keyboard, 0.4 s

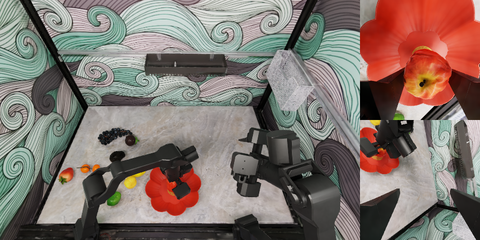R 184 513 293, -30 65 70, 19 -68 71, 86. L -31 812 325, 0 100 0, 52 0 -85, 60. Camera 894, 0 76 65, 100 0 0

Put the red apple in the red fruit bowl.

R> x1 L> f20 x41
